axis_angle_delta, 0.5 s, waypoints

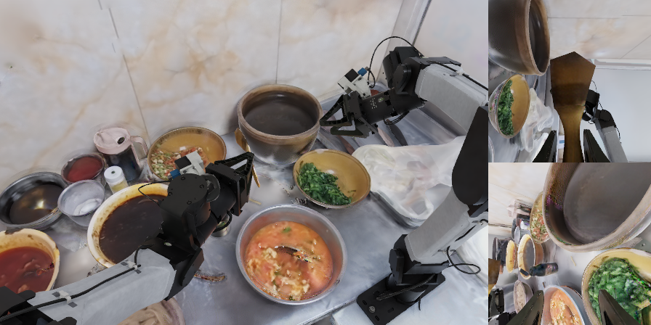R 329 -378 199, 54 58 -61, -7 -69 -72, 55. L 295 -138 239, 48 -88 -2, 4 0 100, 27. Camera -74 84 710, 58 -34 -74, -50 -87 0

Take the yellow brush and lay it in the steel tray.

right position: -3.1 18.2 4.2; rotation: 0.99 -0.10 -0.10 40.3; gripper: 5.6
left position: 0.0 0.0 0.0; rotation: 0.81 0.33 0.48 0.1; gripper: 0.0
